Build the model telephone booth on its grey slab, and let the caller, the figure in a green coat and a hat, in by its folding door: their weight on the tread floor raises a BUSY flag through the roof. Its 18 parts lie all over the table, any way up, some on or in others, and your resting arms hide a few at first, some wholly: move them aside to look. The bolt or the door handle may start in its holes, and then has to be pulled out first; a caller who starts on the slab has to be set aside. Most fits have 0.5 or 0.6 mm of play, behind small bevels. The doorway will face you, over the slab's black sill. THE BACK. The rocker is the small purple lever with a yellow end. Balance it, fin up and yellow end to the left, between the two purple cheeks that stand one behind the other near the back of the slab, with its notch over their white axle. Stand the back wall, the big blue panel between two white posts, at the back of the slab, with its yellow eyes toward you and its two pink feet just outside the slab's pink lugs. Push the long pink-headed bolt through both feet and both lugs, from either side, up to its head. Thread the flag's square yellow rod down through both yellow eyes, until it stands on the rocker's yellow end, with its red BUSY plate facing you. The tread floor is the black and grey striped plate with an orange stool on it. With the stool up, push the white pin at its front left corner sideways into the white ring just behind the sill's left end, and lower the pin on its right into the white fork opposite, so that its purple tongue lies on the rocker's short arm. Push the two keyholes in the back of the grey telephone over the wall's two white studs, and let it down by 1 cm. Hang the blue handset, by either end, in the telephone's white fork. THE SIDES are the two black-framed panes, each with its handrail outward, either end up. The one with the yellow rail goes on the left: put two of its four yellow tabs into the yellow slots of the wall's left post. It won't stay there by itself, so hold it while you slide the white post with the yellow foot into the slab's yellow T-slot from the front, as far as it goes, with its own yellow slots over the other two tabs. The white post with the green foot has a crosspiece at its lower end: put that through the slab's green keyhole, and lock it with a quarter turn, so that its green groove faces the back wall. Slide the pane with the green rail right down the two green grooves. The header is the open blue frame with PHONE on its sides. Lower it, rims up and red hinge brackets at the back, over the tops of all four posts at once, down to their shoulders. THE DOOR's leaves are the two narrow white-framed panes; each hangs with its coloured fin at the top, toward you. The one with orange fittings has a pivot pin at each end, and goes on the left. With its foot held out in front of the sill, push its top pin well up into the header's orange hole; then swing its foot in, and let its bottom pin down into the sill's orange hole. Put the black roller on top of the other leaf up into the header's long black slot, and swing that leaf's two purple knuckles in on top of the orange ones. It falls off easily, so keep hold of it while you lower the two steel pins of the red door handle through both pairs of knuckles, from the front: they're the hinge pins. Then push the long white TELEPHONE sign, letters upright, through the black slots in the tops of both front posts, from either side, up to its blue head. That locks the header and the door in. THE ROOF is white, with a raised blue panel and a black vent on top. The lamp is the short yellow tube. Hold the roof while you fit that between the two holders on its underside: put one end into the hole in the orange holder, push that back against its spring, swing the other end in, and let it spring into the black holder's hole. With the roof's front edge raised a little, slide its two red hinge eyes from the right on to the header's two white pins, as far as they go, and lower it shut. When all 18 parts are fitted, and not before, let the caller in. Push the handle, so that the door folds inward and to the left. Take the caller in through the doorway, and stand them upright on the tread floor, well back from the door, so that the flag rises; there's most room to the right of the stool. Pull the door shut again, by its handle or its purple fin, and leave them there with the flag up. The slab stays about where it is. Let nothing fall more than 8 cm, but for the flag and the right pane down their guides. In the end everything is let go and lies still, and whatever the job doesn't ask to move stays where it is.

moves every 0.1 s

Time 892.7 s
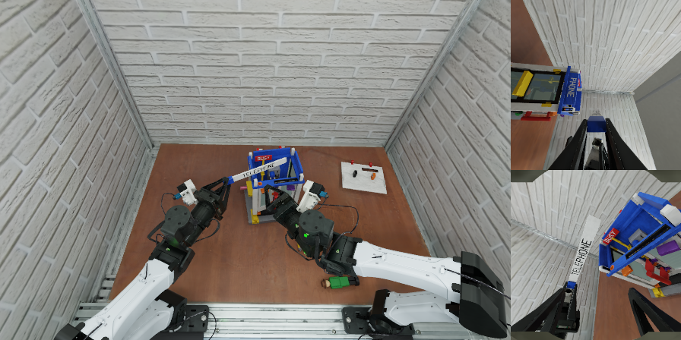C551 R517652353453513587550586514087 L482648361551494586488401501021

R507506492509501479500 L483493489498527510490
R506506492508501479500 L482492483500525509490
R505505492508501480500 L480491480501523508490
R504504494507500483500 L487492481501519506490
R505504494507500483500 L484493483503515506490
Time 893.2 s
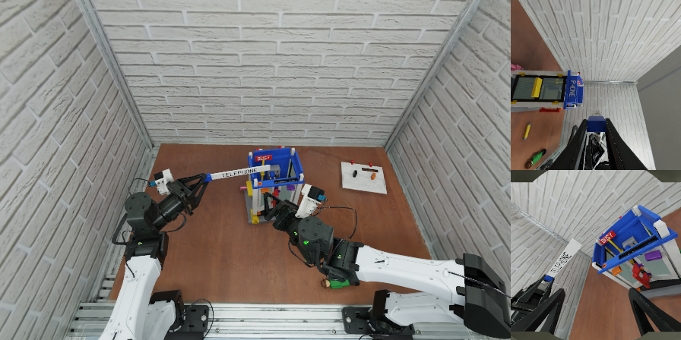C551 R519655351456515589567572520087 L468643359565498576496400501021

R506504493507500483500 L478497485503512506490
R505504492507500482500 L468498488504508506490
R504504493506500485500 L474498492503506505490
R505504494506500484500 L478505497504505505490
R505504493507500483500 L477512502505501505490
